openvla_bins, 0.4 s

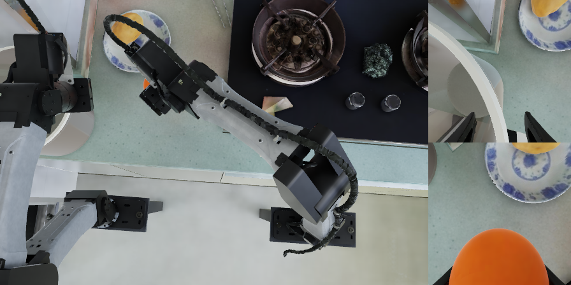R -123 -129 751, -35 -15 92, 66 -74 13, 73. L -302 -105 680, -18 -21 96, 98 -7 17, 56. Camera 816, 0 -18 -98

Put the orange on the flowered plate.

114 84 136 139 119 140 179 129 128 128 129 130 128 151
